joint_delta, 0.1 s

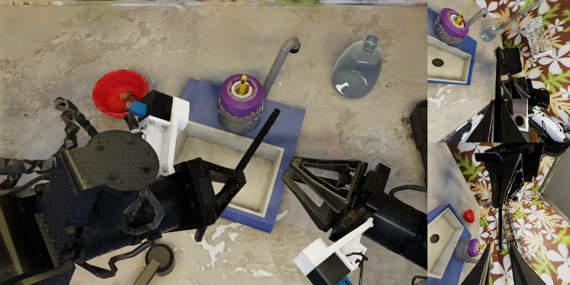R joints 22 44 10 44 -38 -73, 213 -102 239, 49 86 10, 10 -17 98, 29. L joints -60 66 54 -15 -1 -64, 194 -23 253, 44 -77 -46, -17 -58 80, 10. Camera 4 0 696, 48 0 -88, 0 -100 0

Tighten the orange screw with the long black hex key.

R501502500508501501501 L500500500500500500490
